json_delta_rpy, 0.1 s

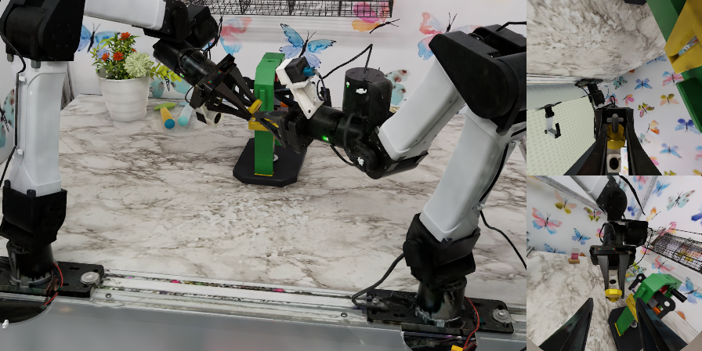R 248 -32 213, 49 87 2, 82 -47 33, 55. L 282 12 190, -24 -83 -51, 83 -45 34, 21. Camera -722 -154 617, 87 12 -48, 14 -99 0

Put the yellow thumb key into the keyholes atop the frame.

{"right": {"grip": 0.59}, "left": {"position": {"x": -0.2, "y": 0.4, "z": 0.3}, "rotation": {"roll": 0.2, "pitch": -0.1, "yaw": 0.1}, "grip": 0.11}}
